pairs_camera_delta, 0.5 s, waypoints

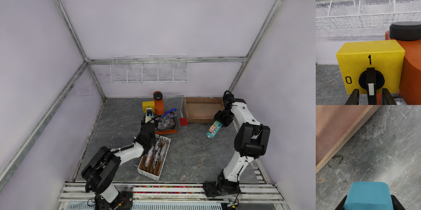R 429 130 901, 3 57 82, 70 57 -43, 47. L -57 56 824, -10 -72 68, 99 -4 10, 28. Camera 882, -2 -66 -75

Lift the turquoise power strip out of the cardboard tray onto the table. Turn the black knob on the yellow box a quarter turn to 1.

R: position x=-11 y=+91 z=+22 rotation rx=-2.3 ry=-14.7 rz=-21.1 grip=-44 | L: position x=-26 y=+45 z=-24 rotation rx=-1.1 ry=+33.6 rz=-6.0 grip=+14
